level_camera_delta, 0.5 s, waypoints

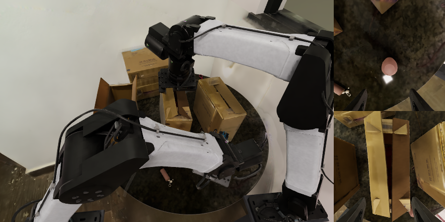R 31 406 437, -1 94 34, 100 -1 5, 69. L 147 569 222, 13 94 31, 91 1 -41, 62. Camera 678, 0 76 65, 100 0 0

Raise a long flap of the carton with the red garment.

R512513549500497486501 L512555515500500500499
